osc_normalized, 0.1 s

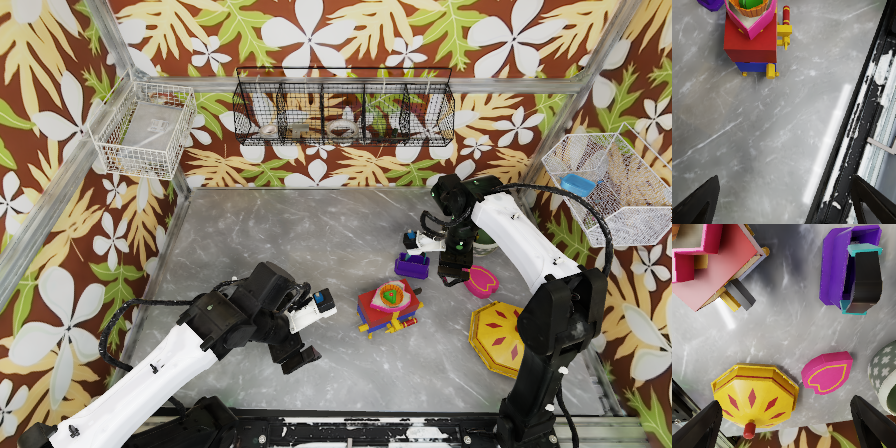R 330 -207 169, -3 -6 -100, 97 -24 -1, 89. L 154 118 195, 19 -52 -84, -93 -37 2, 92. Camera -117 59 888, 63 0 -78, 0 -100 0

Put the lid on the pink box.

[0.051, -0.149, -0.085, 0.003, 0.000, -0.183, -0.94, 0.000, 0.000, 0.000, 0.000, 0.000, 0.000, -1.00]
